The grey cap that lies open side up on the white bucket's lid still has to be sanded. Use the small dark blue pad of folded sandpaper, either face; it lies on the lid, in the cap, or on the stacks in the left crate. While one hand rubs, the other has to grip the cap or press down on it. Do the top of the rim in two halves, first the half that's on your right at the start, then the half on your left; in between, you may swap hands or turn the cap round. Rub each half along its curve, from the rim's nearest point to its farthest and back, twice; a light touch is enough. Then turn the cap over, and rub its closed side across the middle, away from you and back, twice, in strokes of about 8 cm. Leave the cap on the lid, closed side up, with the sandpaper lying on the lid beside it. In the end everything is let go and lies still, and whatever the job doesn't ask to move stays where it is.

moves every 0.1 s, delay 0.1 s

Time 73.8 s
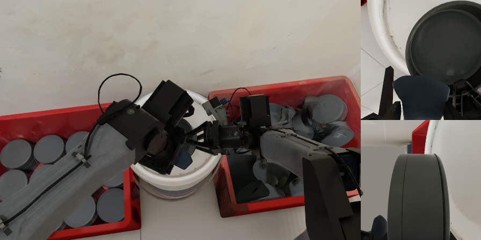C564 R504660311406533504533594508043 L497646299520597517540476589045

hold
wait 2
R500501499505499500490 L498499500500502500490
R500501499510498500490 L496497500501503500490
R500500498523496499490 L491494500502508501490
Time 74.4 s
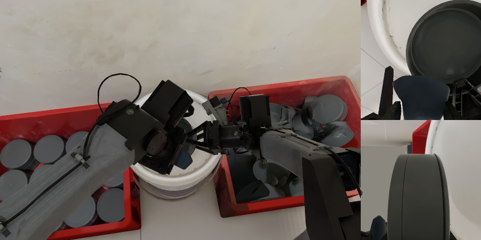C564 R503660312406532504533594511043 L497646299520596517540476588045

R501499497534495498490 L487491500502512502490
R501497496546493496490 L483491499502517503490
R501493496555492494490 L483490499503521503490
R500490498562492491490 L484491499504523503490
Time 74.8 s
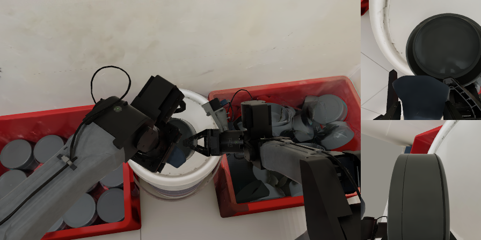C564 R504661311406531511533584544043 L493643300520596518549474583045

R500491497565492489490 L487492498504525503490
R499493497565492486490 L489494497503525503490
R500495498564493485490 L491497497503525503490
R500495500565493482490 L493499498503525503490
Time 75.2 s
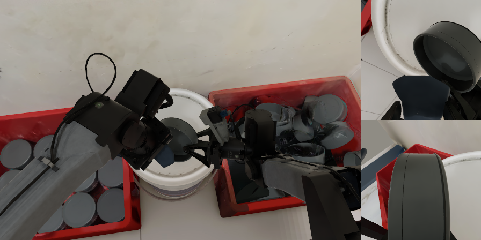C564 R504659311406528521532544584043 L488640300520596519564472571045

R500496501565494480490 L494500497503526503490
R500496502566495478490 L496503497503525503490
R501497502566495477490 L498505497503525503490
R502499503565495475490 L500508496503525503490
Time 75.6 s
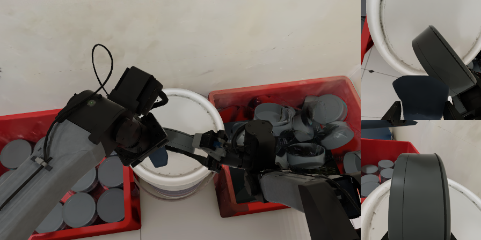C564 R504658310409526533525470592043 L486639300522596519581471551045

R502499503565494474490 L501512496503525504490
R501500504565492472490 L503516496502525504490
R501502503564491471490 L504522493501525505490
R501504503557491474490 L506526492500524505490
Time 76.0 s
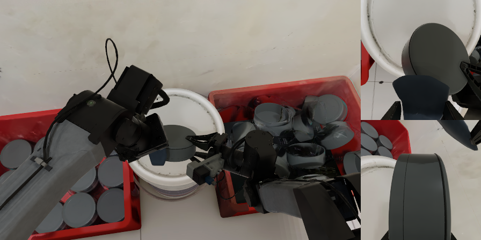C564 R504657309411522541504416554043 L487639302524595521591471530045

R501506502550492476490 L507529491499523505490
R501506502536494482490 L508528490498520505490
R500504502525496487490 L507528489497516505490
R500502502515499492490 L504526489495511505490
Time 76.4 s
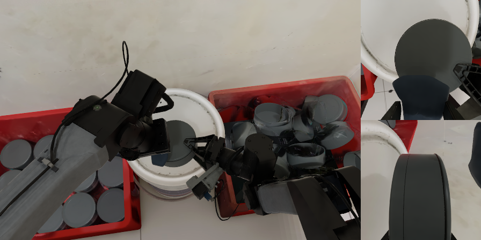C564 R504658309412520543483402512043 L489641302525594523595471512045

R500500502509500495490 L501524489494508504490
R500501502504501497490 L500522490494505504490
L500521490494504503490
L500521491494503503490
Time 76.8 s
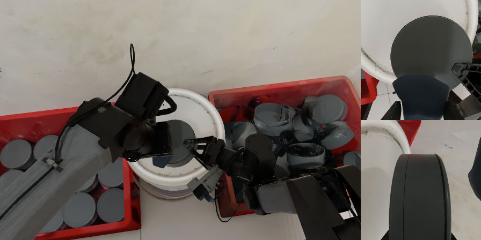C564 R503658309412520543477403499043 L490643302526594522596473505045

L500521490493503503490
L500516492494503503490
L501509495497502501490
L500504497
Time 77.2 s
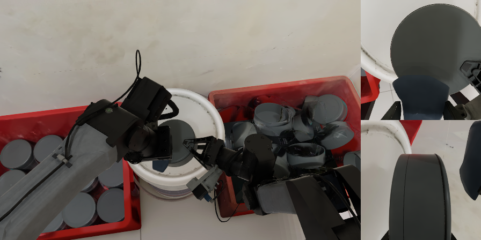C564 R503658309412521543476403498043 L490647300523596518597476504045

L500502498
hold
hold
hold
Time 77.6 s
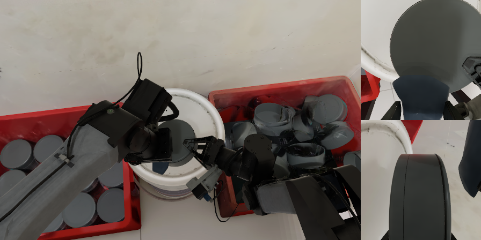C564 R504658310413521544476403499043 L490648299524596516597476503045

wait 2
L503504502498500500490
L506508503496501499490
L509514504495501499490
L511516506496501499490
L510514505
L508513502
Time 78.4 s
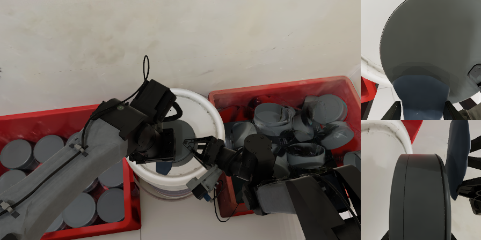C564 R504659310413521544476403499043 L492653300524596511597476503045

L505509500
L502507498
R499497500 L501506498
R499497500 L501506498
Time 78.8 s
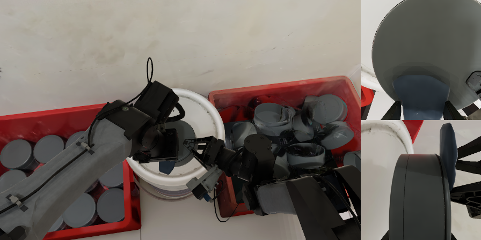C564 R504659310413522544475403500043 L493655301525596512597475502045

R499497500 L501506498
R499497500 L501506498
R499497500 L501505498
R499497500 L501505498
R499496500 L501504498
R499496500 L501503498
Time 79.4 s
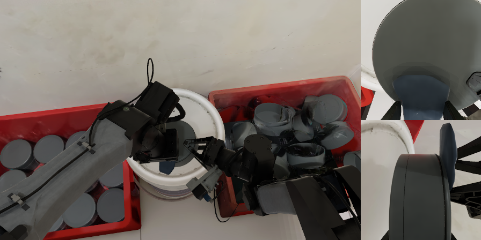C564 R504659310413523545475403500043 L493656301525596511597475503045

R499496500 L501503498
R499496500 L501503498
R499496500 L500502498
R499496500 L500502498
R499496500 L500502498
R499496500 L500502498
R499496500 L501502498
R499496500 L501502498
R499496500 L500502498
R499496500 L500502498
R499497500 L500503500495501498490
R499497500 L500505502491502497490
R499497500 L500503509483505495490
